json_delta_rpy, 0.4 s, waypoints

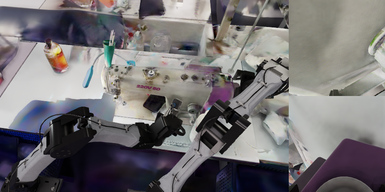R 431 -493 156, 48 26 -84, -87 5 -48, 92. L 344 -276 65, 83 -38 -40, -41 -91 0, 0. Camera -101 -206 809, 57 8 -82, 14 -99 0

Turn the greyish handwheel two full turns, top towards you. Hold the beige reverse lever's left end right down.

{"right": {"position": {"x": -3.9, "y": -7.7, "z": -5.8}, "rotation": {"roll": -2.5, "pitch": 2.8, "yaw": 0.5}, "grip": 0.56}, "left": {"position": {"x": -1.3, "y": -0.2, "z": -5.8}, "rotation": {"roll": 0.3, "pitch": 0.8, "yaw": -0.5}}}
